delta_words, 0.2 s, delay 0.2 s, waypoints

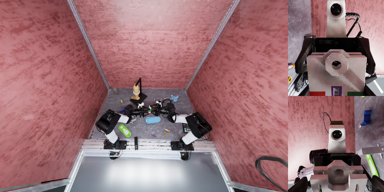R 78 686 410, -98 6 19, 4 100 -8, 87. L 53 684 383, 100 -2 7, -3 -100 9, 63. Camera 873, 1 77 64, 100 -1 0

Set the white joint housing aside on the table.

R left 1 up 1 tipaway 0 close 42 L left 1 tipaway 0 close 41
